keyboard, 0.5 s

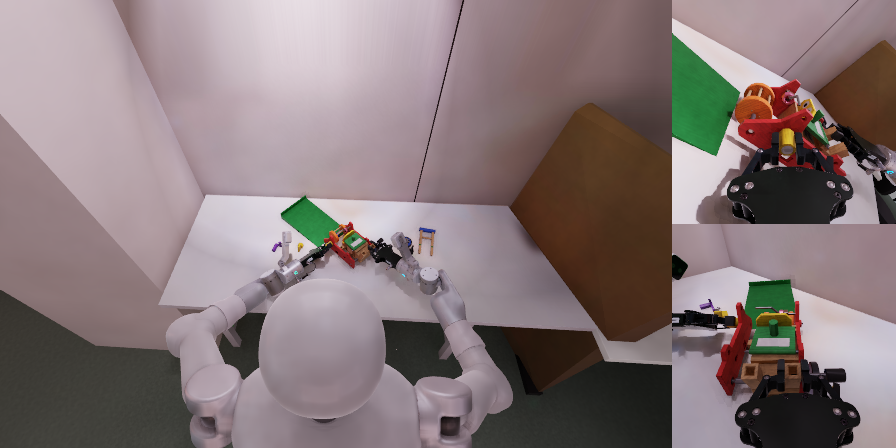R 129 1030 723, -67 21 72, 74 3 68, 18. L -47 1051 745, 76 3 65, 48 -70 -53, 18. Camera 1109, -1 78 63, 100 1 0

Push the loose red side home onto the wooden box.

R> x15 L> d6 f1 w7 x13
